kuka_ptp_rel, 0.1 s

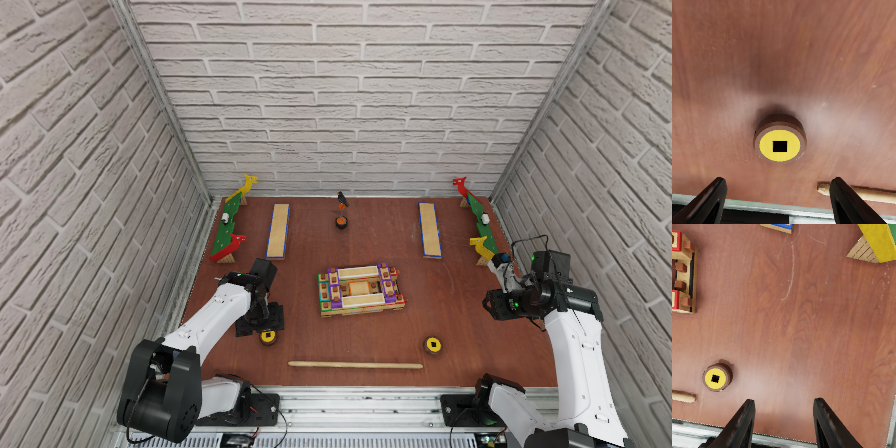R joints -18 55 56 -68 -11 -25, 210 -337 188, 41 7 -91, 17 -99 0, 44. L joints -14 74 44 -60 0 -23, 185 258 71, -1 0 -100, 16 -99 0, 71. Camera -118 65 903, 63 0 -78, 0 -100 0

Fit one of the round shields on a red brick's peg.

R: PTP_REL {A1 0.00, A2 -0.01, A3 -0.06, A4 0.05, A5 -0.01, A6 0.06}
R: GRIP(45.2)
L: PTP_REL {A1 0.08, A2 0.51, A3 -0.85, A4 1.50, A5 0.01, A6 0.05}
L: GRIP(71.4)
